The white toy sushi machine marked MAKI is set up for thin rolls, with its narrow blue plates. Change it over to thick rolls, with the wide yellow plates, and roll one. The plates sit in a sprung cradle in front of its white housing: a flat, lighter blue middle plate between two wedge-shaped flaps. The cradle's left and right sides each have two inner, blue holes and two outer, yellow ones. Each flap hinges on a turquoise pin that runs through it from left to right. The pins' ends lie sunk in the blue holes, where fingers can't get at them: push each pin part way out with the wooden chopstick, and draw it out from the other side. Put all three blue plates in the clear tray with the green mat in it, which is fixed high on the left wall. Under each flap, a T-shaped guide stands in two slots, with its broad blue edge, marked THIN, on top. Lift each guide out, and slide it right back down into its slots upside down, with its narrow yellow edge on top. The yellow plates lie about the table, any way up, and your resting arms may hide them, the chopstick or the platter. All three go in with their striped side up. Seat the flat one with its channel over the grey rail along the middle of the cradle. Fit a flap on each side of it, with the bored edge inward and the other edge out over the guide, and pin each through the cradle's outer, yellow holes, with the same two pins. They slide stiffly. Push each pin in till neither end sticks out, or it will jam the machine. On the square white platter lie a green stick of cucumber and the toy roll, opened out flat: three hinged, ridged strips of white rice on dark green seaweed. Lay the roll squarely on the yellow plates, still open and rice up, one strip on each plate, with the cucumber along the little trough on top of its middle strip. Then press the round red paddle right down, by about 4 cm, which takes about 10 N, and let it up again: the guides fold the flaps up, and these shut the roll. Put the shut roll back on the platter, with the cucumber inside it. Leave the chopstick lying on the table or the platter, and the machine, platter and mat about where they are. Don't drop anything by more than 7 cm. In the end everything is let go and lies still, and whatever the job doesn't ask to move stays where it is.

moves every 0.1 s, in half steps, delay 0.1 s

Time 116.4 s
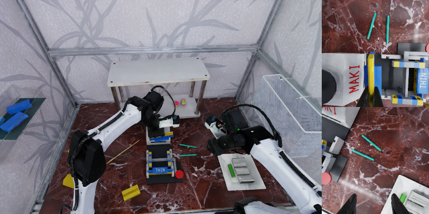C546 R556664348478589541589501545045 L501668364540591510510507401006

L478562465478504521495
L480560466479502519495
L480560466477502519495
L480560464477500519495
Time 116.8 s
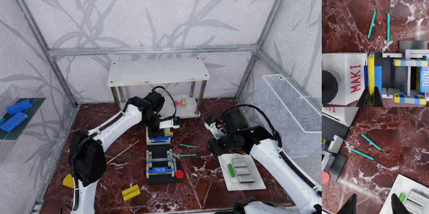C546 R556664347479589540589500546045 L501668365539592511508509401006

L480556464477500517495
L484540467482500514495
L486522476487500509495
L491508487493498504495
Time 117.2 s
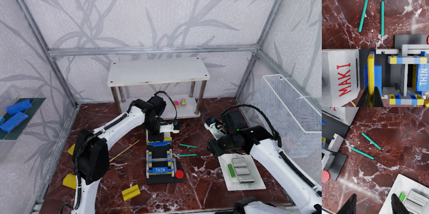C546 R556664347479589540588500547045 L500675361533594504507502400006

R500496502 L495502495
R500496502 L497502497
hold
hold
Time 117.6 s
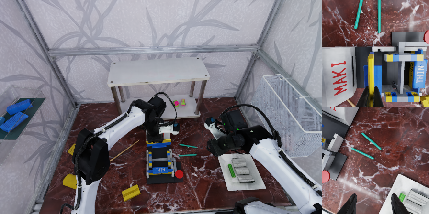C546 R556664347479589540588500547045 L499675360531595502507500400006

hold
L501498502
L501498502
L501498502
L501498502
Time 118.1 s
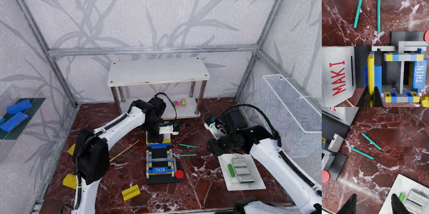C546 R556664347479589540588500547045 L498675360531595501507499400006

L501498502
L501498502
hold
L504498501
L504498501
L501498502
L504516507505502497495
L508530510508504494495
L508530508507504496495
L509518504508504494495
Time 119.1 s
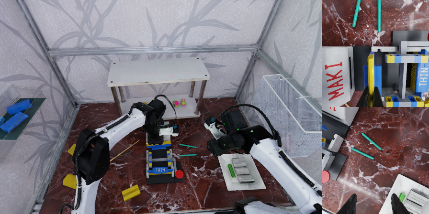C546 R556664347479589540588500547045 L499679360531595501507499400006

L511508505508504494495
L507510498505504495495
L505502495505504495495
L506496493505504495495
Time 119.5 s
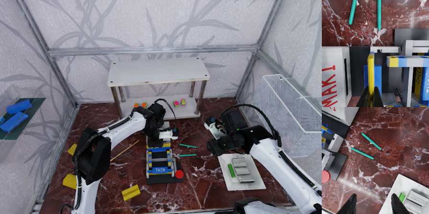C546 R556664347479589540588500547045 L498685359531595501507499400006

L509490490505504495495
L509486488505504495495
L509490482503504497495
L509490482
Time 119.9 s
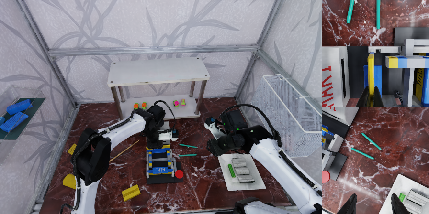C546 R556664347479589540588500547045 L498686359532595502507500400006

L506490485
L505490487
L505490489
L505490489
L505490489
L504490491
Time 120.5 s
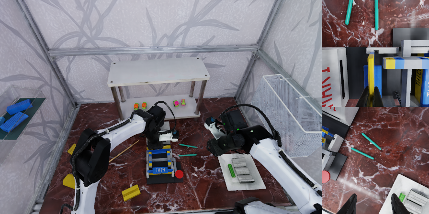C546 R556664347479589540588500547045 L499686358532595502506500400006

L502490492
L500490498
L500488502
L500490502
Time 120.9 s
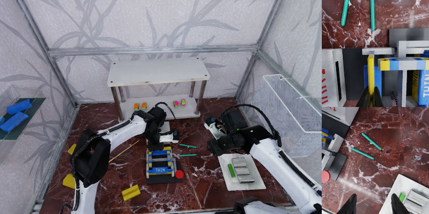C546 R556664347479589540588500547045 L499686356532595502505500400006

L500494502
L500496502
hold
hold
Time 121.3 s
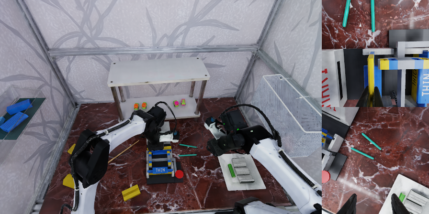C546 R556664347479589540588500547045 L499685356533595502505500400006

L500504502500500498495
L500508502501500496495
L499512504500500494495
L499514506
L495510511
L491512510
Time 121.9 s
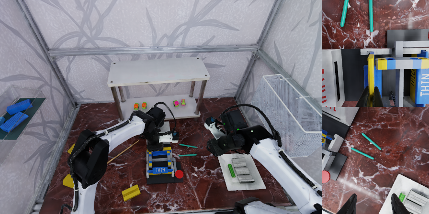C546 R556664347479589540588500547045 L499686355534594501505499400006

L488514507
L484512504
L487514501502502507495
L490516499501502513495
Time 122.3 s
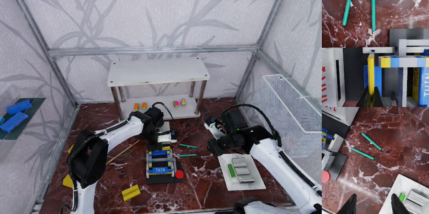C546 R556664347479589540588500547045 L498687356536593502506499400006

L492522500500502516495
L493526502499500518495
L493528504499500518495
L494536507498500518495
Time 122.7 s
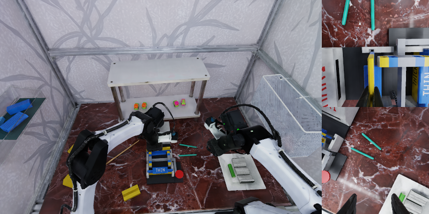C546 R556664347479589540588500547045 L498686356534594502506500400006

L498542508498500516495
L498544508498500516495
L499546506498498514495
L498548508497498512495
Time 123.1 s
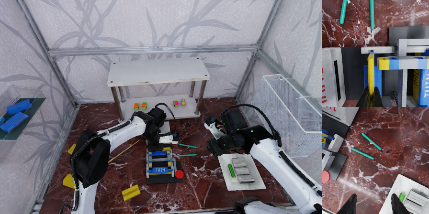C546 R556664347479589540588500547045 L499687356531595502505501400006

L498548508498498510495
L499550506498498510495
L499550506498500510495
L501552504498500508495
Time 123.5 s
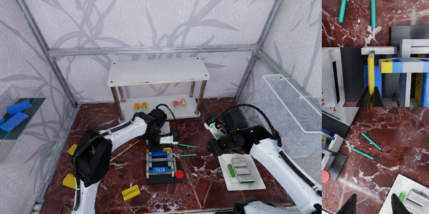C546 R556664347479589540588500547045 L499689356530596502506501400006

L501554504498500508495
L501556504498500508495
L501554504498500508495
L501550504498500508495
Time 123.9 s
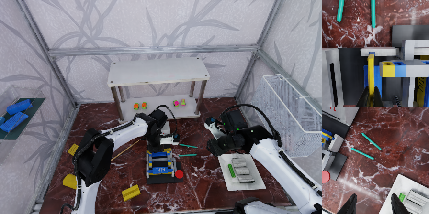C546 R556664347479589540588500547045 L499691357529596502506500400006

L501544502498500508495
L500542502498500508495
L500540502499500506495
L500540502499500506495
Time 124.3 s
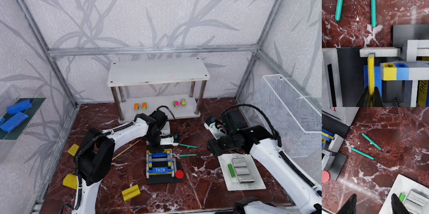C546 R556664347479589540588500547045 L499692357529596502506500400006

L500534502500500506495
L500520502
L499508504
L499508504
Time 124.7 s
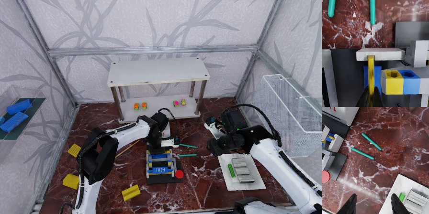C546 R556664347479589540588500547045 L499696357527596501506500400006

L499508504
L497508503500500502514
L500508502500500502510
L500506502500500502507
L499496498
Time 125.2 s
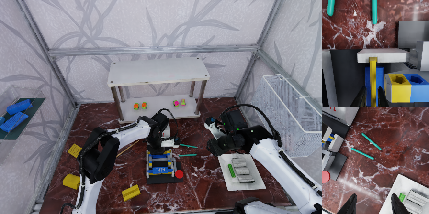C546 R556664347479589540588500547045 L499698357526597502506500400016

L499488496
L499488498
L499488498
L499488498
L494462492496500501500
L489438487493500502500
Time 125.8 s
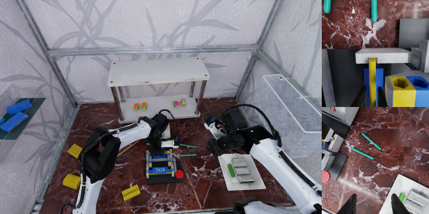C546 R556664347479589540588500547045 L499699357525597501506499400015

L496412493
L503398497503500497500
L511402474503498495500
L513412448503494495500
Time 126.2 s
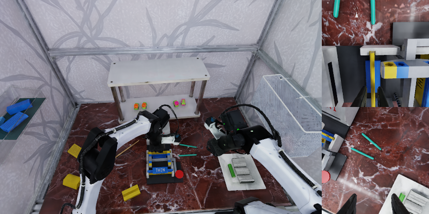C546 R556664347479589540588500547045 L499689357524597500506498400015

L520438422503494495500
L521460410503494495500
L508500411503496497531
L507524425505496497531
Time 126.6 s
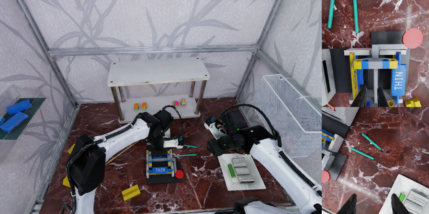C546 R556664347479589540588500547045 L502680344526597500506499400022

L499532448505496497517
L497524464505496497500
L501506490507496496500
L505494503508496494500
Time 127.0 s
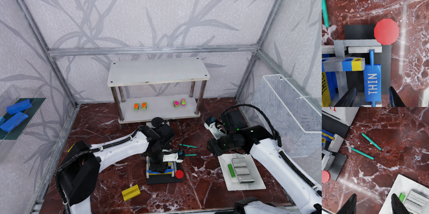C546 R556664347479589540588500547045 L500686332523597498506497400046

L508490510508496494500
L506492508507498496500
L503492505507498498500
L503492505505498497500
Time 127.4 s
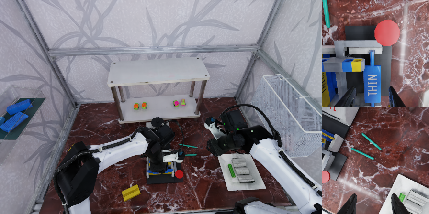C546 R556664347479589540588500547045 L501686332524597500507498400046

L501492504
L501496502
hold
hold
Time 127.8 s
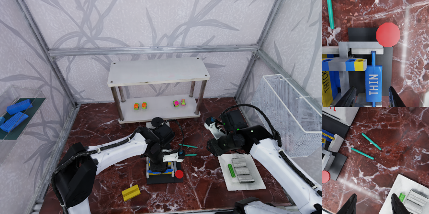C546 R556664347479589540588500547045 L501685333525597502508500400046

hold
hold
L503514503500500498500
L507526506503502497500
L505524505
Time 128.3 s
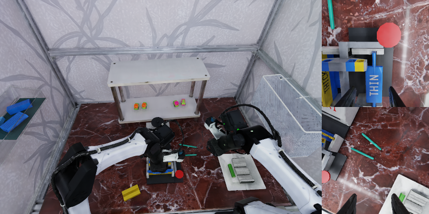C546 R556664347479589540588500547045 L501686333526597502508500400046

L505526505
L507526506
L503530503
L503526503
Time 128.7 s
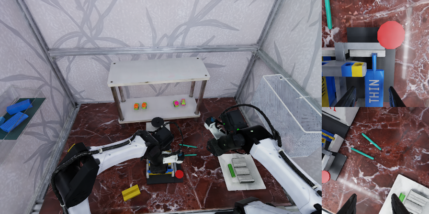C546 R556664347479589540588500547045 L501689333527596503508501400046

L501526502498500501500
L502528500
L499532498
L495536497495500505500
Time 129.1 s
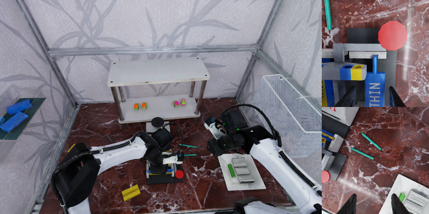C546 R556664347479589540588500547045 L501691333528596504508502400046

L497534497495500505500
L498528500495500505500
L498526500495500505500
L498524500495500505500
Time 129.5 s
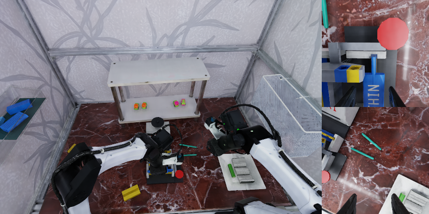C546 R556664347479589540588500547045 L501692333528596504508502400046

L498524500495500505500
L498524500495500505500
L498520500
L500508500
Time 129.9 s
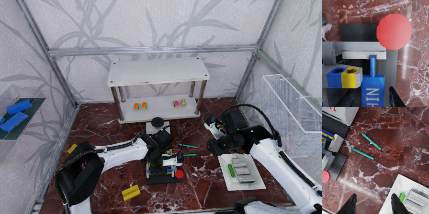C546 R556664347479589540588500547045 L501695333526597502508500400046

hold
hold
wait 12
L502498500500502498474
L500500498500502498474
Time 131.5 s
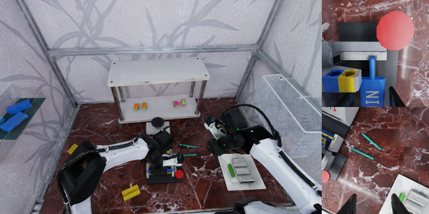C546 R556664347479589540588500547045 L501695333526597502508500400040

L500500498500502500485
L500500498500502500491
L500500500500500500491
L500500500500500500491
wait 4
L493478494497500503490
L486458488495500505490
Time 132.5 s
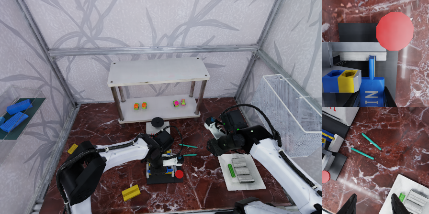C546 R556664347479589540588500547045 L501695332526597501508500400030

L488434491
L492418492
L495420495500500498490
L499426498503500495490
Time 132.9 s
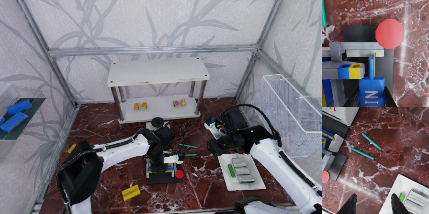C546 R556664347479589540588500547045 L501688333524597500507498400030

L499446498505500495490
L497464497
L493476494
L493480496
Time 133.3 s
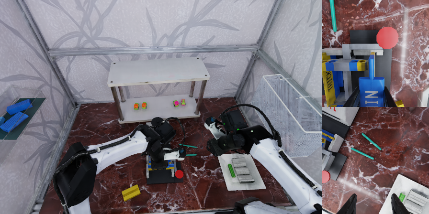C546 R556664347479589540588500547045 L502683333526597501507499400030

L495480497
L494480499
L496480499
L498484501
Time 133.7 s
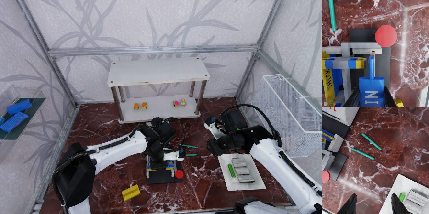C546 R556664347479589540588500547045 L501682332525597501507499400030

L500492502
hold
hold
hold
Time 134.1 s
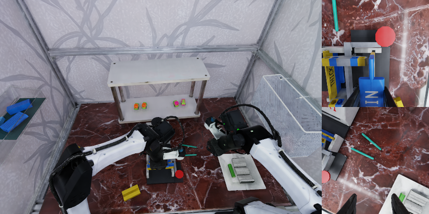C546 R556664347479589540588500547045 L501680332526596502507500400030

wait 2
L500480506497490497490
L505456512493480494490
L518414525494466484490
L528386536494456476490
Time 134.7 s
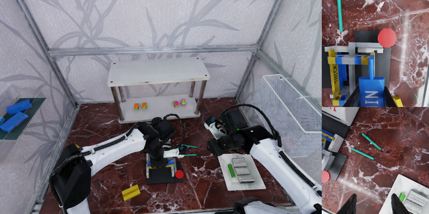C546 R556664347479589540588500547045 L502676334528596503512500401030

R475490502495498521500 L537384549491446463490
R450482504487496542500 L543394558489438454490
R428464517478498569500 L549422574486432441490
R417452533472502586500 L559434593487428429490
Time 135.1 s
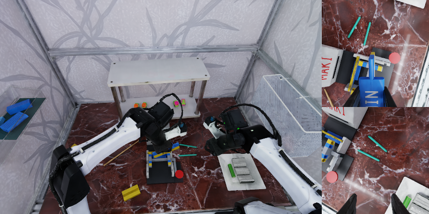C546 R553663347472588538587506548045 L507659342540591512533498406030

R412442546472504596500 L564448605488428418490
R409434549472504602500 L561458608489430415490
R410424555473504605500 L549466599483436411490
R414414563475504607500 L541460597484440407490
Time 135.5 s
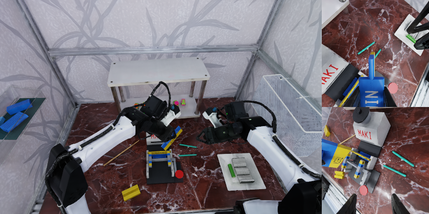C546 R543658354440575529578547541045 L512654355558578525562478425030

R417404566477502606500 L525446587483446403490
R422400563479500606500 L517428581487452398490
R431412544479498600500 L502414565488460394490
R438418532480496594500 L491404553488466392490
